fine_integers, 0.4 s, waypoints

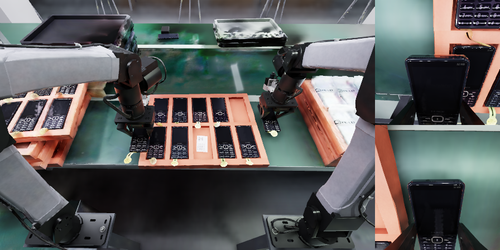R 368 -298 40, 5 1 -100, 2 -100 -1, 55. L 258 154 77, -5 2 -100, 3 -100 -3, 55. Camera -64 0 537, 61 1 -79, 1 -100 0
36771,-29805,4030,-31338,-322,-720,5452,25844,15401,7740,-31160,-415,764,5462

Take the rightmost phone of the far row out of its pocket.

36658,-29808,4535,-31315,-300,-1216,4328,25917,15841,8949,-31251,-228,341,4490
